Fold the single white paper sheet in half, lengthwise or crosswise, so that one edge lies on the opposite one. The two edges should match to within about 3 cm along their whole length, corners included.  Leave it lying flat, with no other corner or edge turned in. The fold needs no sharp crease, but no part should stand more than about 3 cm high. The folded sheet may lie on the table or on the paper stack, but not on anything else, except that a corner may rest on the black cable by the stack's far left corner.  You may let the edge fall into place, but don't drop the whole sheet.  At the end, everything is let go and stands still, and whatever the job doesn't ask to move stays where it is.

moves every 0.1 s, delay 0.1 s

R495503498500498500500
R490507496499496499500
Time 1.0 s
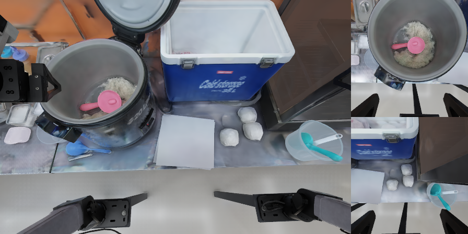C567 R604574306499587549600500503092 L425575297497589545600500505092

R475517490498489498494
R462522484499484497494
R448529477499477495489
R442533474500474494492
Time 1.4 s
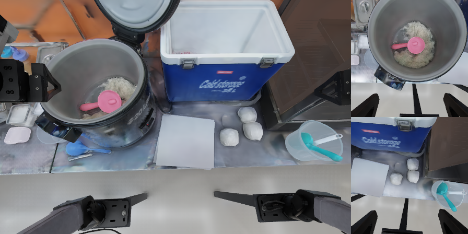C567 R592584301491591542598500520083 L425575297497589545600500505092

R440538476500472493489
R441542478500473494492
R443543481500474494489
R443544483500475495492
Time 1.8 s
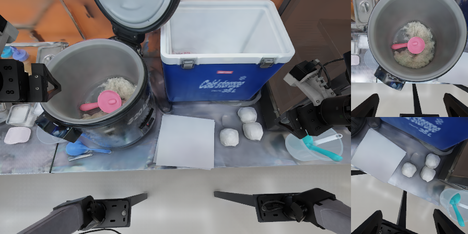C567 R570600290484594530584497555069 L425575297497589545600500505092

R443545486501475496489
R442549488500476496492
R442554490499475496489
R441556491498475496492
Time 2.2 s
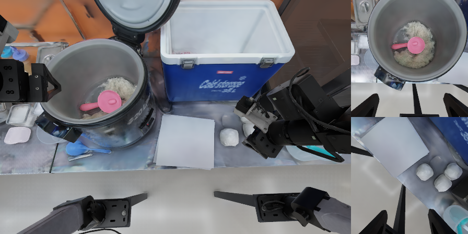C567 R551617282482596520561496579055 L425575297497589545600500505092

R442557492499474497489
R440559491498472498492
R443560491498471499489
R444559491497470499493
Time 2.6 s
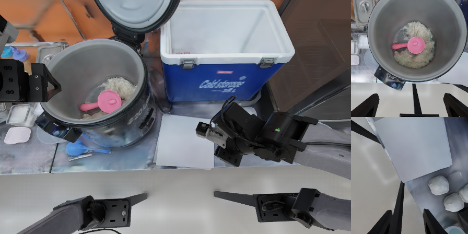C567 R534638278485598509537497593041 L425575297497589545600500505092

R452550492497473501493
R458541493498476502500
R464522499499483504500
R470511501500487505500
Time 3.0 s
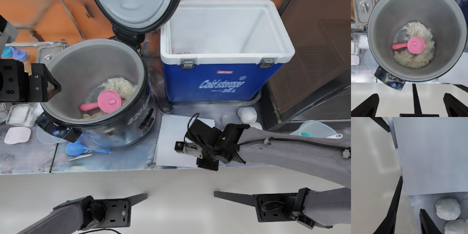C567 R524655274488599502514500599035 L425575297497589545600500505092

R480503501500492504500
R488500499499494502500
R491499497499496501500
R493499497498497501500
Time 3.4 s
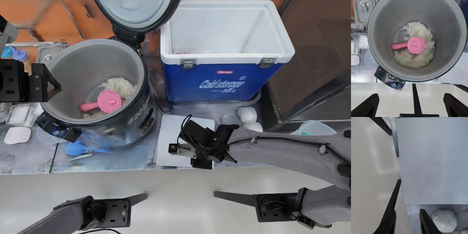C567 R521656276485599502509499600035 L425575297497589545600500505092

R494500496498497501500
R495500496498498500500
R496500497
R498500497
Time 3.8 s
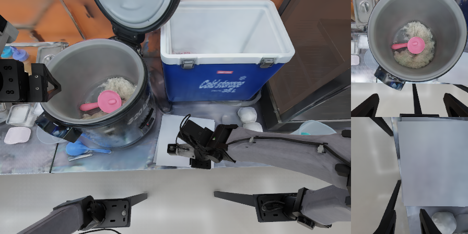C567 R519656275484599502507500600035 L425575297497589545600500505092

R500500498
R502500498
R502500499
R502500499
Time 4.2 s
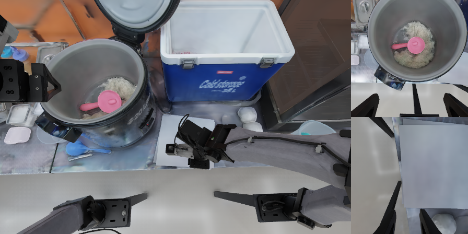C567 R518656275483599501507500600035 L425575297497589545600500505092

R502500499
R502501499
R503501498
R503501498
R502500499
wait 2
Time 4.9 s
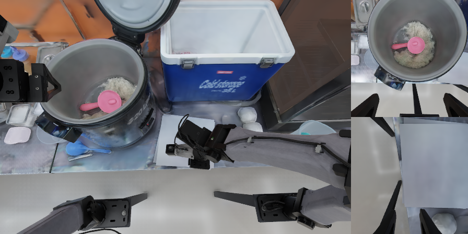C567 R518656275484599501507500600035 L425575297497589545600500505092

hold
hold
R496511498500500499500
R492521495500500497500
R486542493500500494500
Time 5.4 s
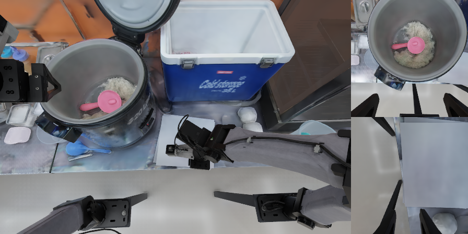C567 R519659273487599499505502600035 L425575297497589545600500505092

R481555494501501493500
R480563500503503493500
R482564504504504494500
R486551509505504496500
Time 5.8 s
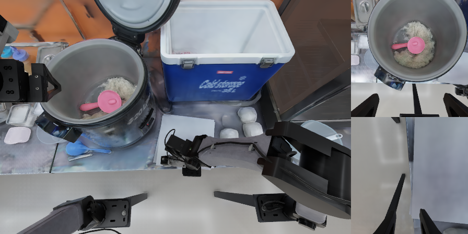C567 R516679268499600494503506600035 L425575297497589545600500505092

R489538510506504498500
R491523511506504501500
R492517510506503502500
R493512509505503502500
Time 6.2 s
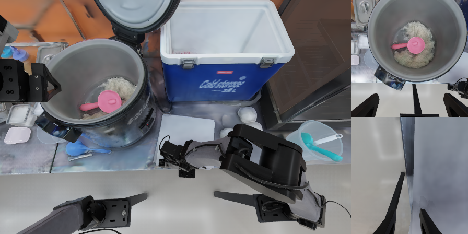C567 R514689268502600495504505600035 L425575297497589545600500505092

R495511508504503501500
R496508507504503501500
R497506507504502501500
R497504506504502501500
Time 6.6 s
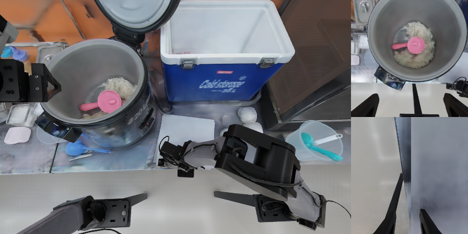C567 R513691269502600496504504600035 L425575297497589545600500505092

R498504506504502501500
R498504506504502501500
R499504506504502501500
R500504504503502500500
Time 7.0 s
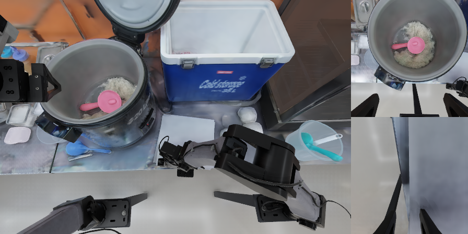C567 R513692270501600498505502600035 L425575297497589545600500505092

R501503502
R502502501
hold
hold
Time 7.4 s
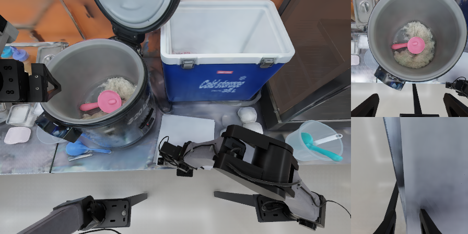C567 R513692271501600500506500600035 L425575297497589545600500505092

hold
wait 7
R501500499499500500466
R501500499499500500466
R501500499499500500487
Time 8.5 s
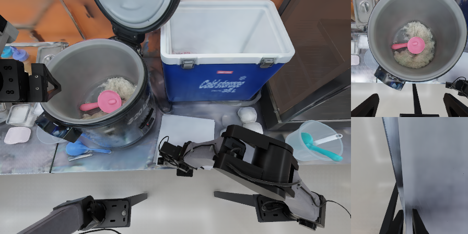C567 R513692271501600500506500600009 L425575297497589545600500505092

R502500499499500500492
R502500499500500500492
R501500500500500500492
R499495501
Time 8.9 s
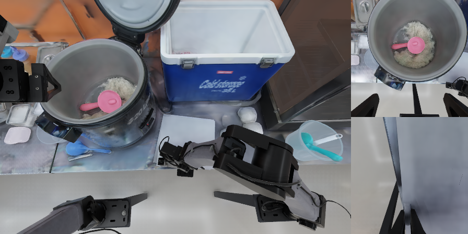C567 R513693270502600499506501600009 L425575297497589545600500505092

R497490501
R497476501
R497462501
R497446504
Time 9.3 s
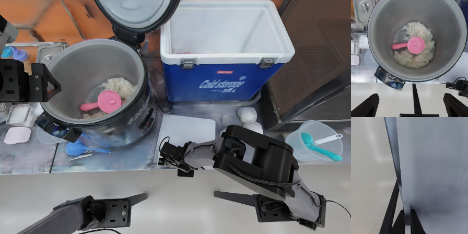C567 R514691270503600499506501600009 L425575297497589545600500505092

R495433508
R497432515
R500435519
R501441531
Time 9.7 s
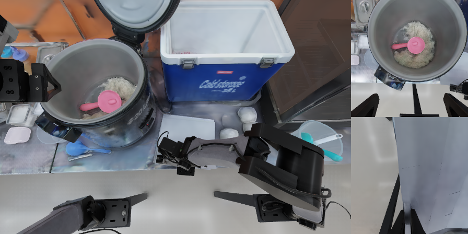C567 R512676272501600499507501600009 L425575297497589545600500505092

R503443538
R504449546
R505454552501497500492
R505465556504496500492
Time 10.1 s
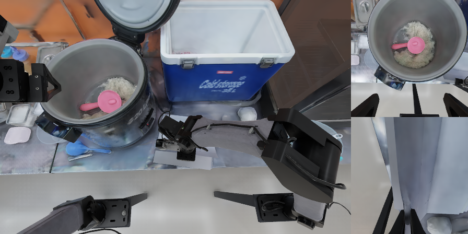C567 R512664287500600499510501600009 L425575297497589545600500505092

R506478557507495499492
R509500553507495497492
R510518551507495495492
R509532546508496495492
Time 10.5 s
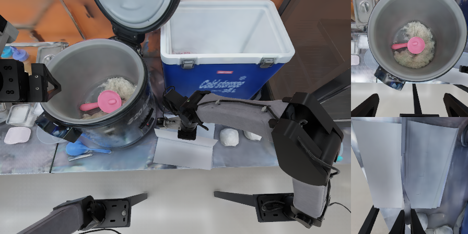C567 R514662304499600506509495599009 L425575297497589545600500505092

R504536546510496497492
R501542537511496498492
R495540535513496500492
R491532530514497502492
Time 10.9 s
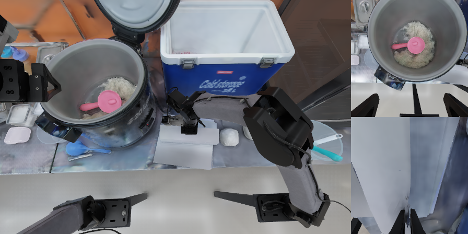C567 R517676312505599510507490599009 L425575297497589545600500505092

R492529526514498502492
R495525519511498502492
R497521513509498501492
R496514511508498501492
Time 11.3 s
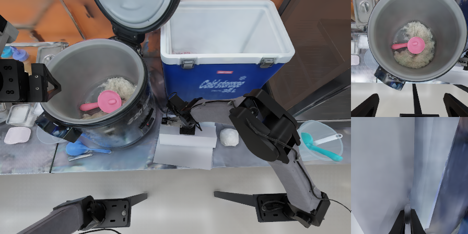C567 R516685316503598518507481598009 L425575297497589545600500505092

R496510510507499501492
R496505509505499500492
R497502507504499500492
R498501506503499500492
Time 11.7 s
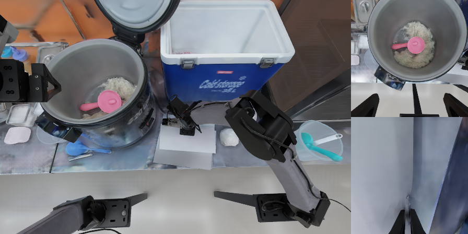C567 R516688317503598521507478597009 L425575297497589545600500505092

R498500506503499500492
R498500506503499500492
R498500506503499500492
R498500505
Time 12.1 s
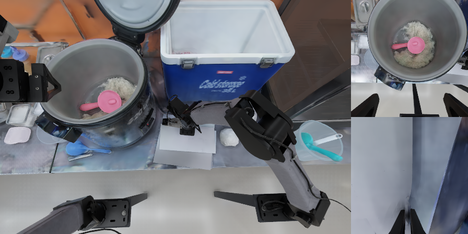C567 R516688318503597523507477597009 L425575297497589545600500505092

R498501503
R499500502
hold
hold
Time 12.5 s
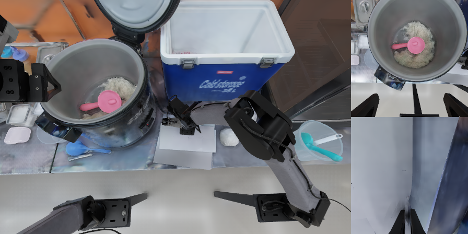C567 R516688319503597524506476597009 L425575297497589545600500505092

hold
hold
hold
R499499500500500500522
R499499500500500500522
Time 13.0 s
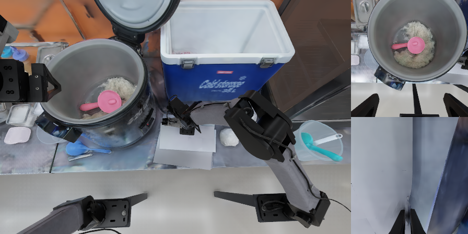C567 R516688319503597524506476597013 L425575297497589545600500505092

R499499500500500500517
hold
hold
hold
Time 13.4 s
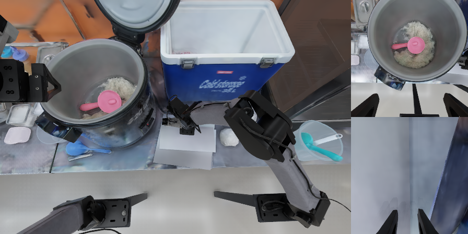C567 R516688319503597524506476597029 L425575297497589545600500505092

R499492498499500501500
R499484497497499502500
R499463486494499506500
R499442475490499509500
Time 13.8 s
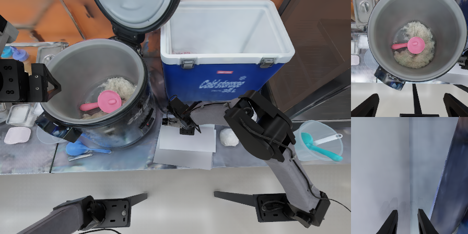C567 R516688318503597523506477597029 L425575297497589545600500505092

R501427461488499511500
R499420455487499513500
R502429443485499513500
R506441432483499512500
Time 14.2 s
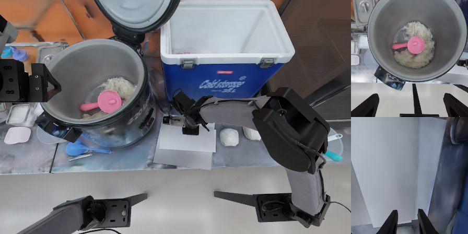C567 R516666310492598516506484599029 L425575297497589545600500505092

R507458436483500509500
R506467447485501507500
R503478467489502505500
R504485477492503504500
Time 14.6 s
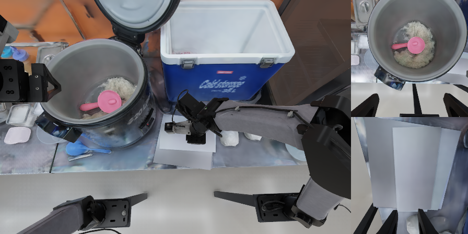C567 R517657296486599505504495600029 L425575297497589545600500505092

R504488484494503503500
R503488486495502503500
R502486488496502503500
R502486489496502503500
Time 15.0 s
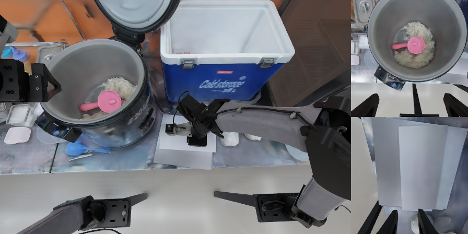C567 R518657294486599503505498600029 L425575297497589545600500505092

R501488491497502503500
R500493494
R501499496
R502502497
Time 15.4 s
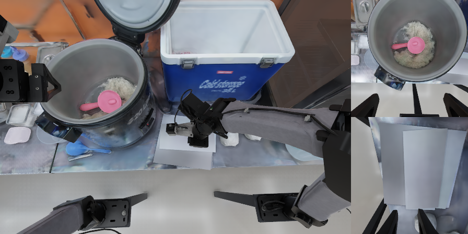C567 R518654292483599501507500600029 L425575297497589545600500505092

hold
hold
hold
hold
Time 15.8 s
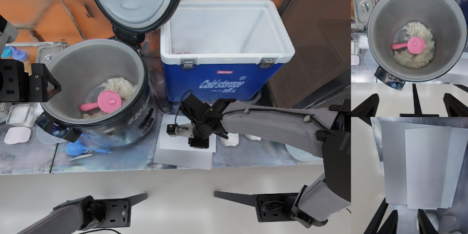C567 R519654291484599500507501600029 L425575297497589545600500505092

hold
hold
hold
hold
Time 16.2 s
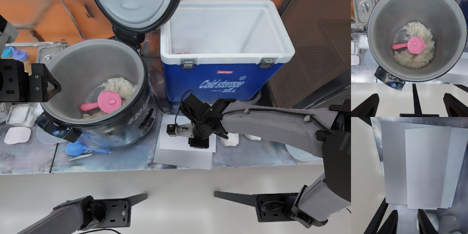C567 R519654291484599500507501600029 L425575297497589545600500505092

hold
hold
hold
hold
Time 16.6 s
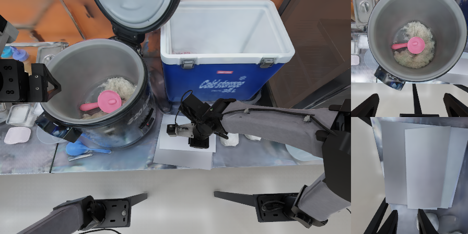C567 R519654291484599500507501600029 L425575297497589545600500505092

hold
hold
hold
hold
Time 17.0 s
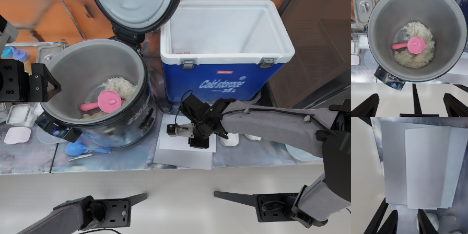C567 R519654291484599500507501600029 L425575297497589545600500505092

done
